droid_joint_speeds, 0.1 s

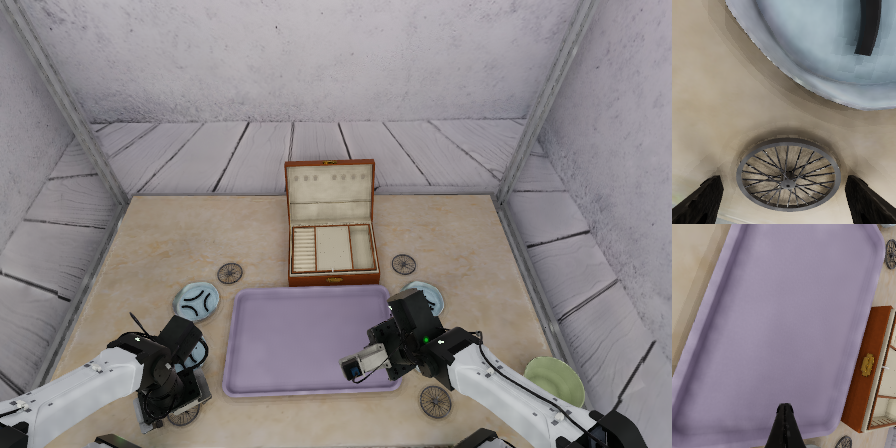R joints 29 64 32 -23 -15 -85, 224 -132 89, 36 48 -80, 77 33 54, 0. L joints -22 68 28 -51 1 -52, 130 251 14, -3 1 -100, 50 -87 -2, 85. Camera -120 -51 869, 66 -2 -75, -1 -100 1

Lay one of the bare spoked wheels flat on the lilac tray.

[-0.04, 0.06, 0.06, -0.09, -0.24, -0.47, 1.00, 0.00, 0.00, 0.00, 0.00, 0.00, 0.00, 0.37]
